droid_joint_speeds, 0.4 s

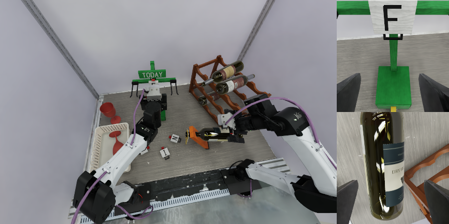R joints 20 61 80 -80 -19 -59, 186 -210 263, 32 47 -82, 95 -18 26, 87. L joints -37 81 61 14 -32 -1, 410 115 286, 99 -8 -11, -8 -100 -4, 74. Camera -27 107 824, 53 -8 -84, -17 -99 -1

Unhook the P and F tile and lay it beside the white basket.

[0.00, 0.00, 0.00, 0.00, 0.00, 0.00, 0.00, 0.08, 0.17, 0.15, 0.02, 0.08, -0.01, 0.16]
